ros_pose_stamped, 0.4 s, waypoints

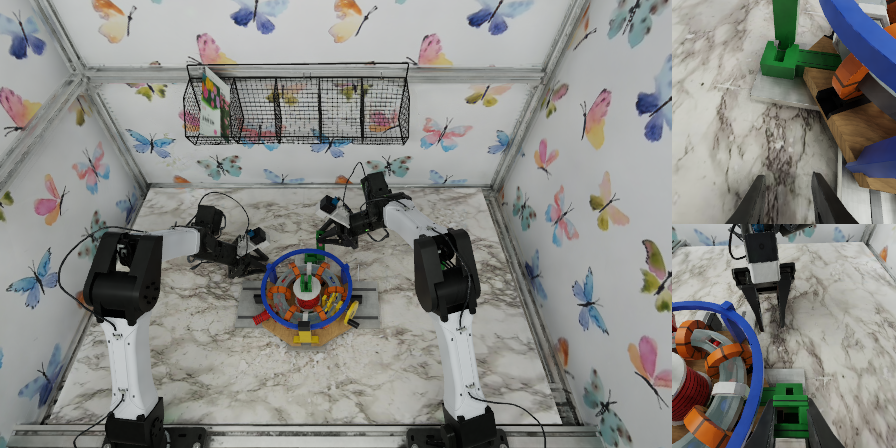R 459 -23 117, -1 88 -48, 100 0 -2, 22. L 428 137 32, 13 -77 -62, -98 -17 1, 35. Camera -122 -60 883, 63 0 -78, 0 -100 0
right_pose: {position: {x: 0.4585, y: -0.0229, z: 0.1165}, orientation: {x: -0.612, y: -0.606, z: -0.354, w: 0.365}}
right_gripper: {position: 0.0218}
left_pose: {position: {x: 0.4279, y: 0.1371, z: 0.0318}, orientation: {x: 0.691, y: -0.578, z: 0.331, w: 0.281}}
left_gripper: {position: 0.0348}

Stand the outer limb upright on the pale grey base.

right_pose: {position: {x: 0.4586, y: -0.0240, z: 0.1184}, orientation: {x: -0.614, y: -0.605, z: -0.355, w: 0.362}}
right_gripper: {position: 0.0000}
left_gripper: {position: 0.0350}
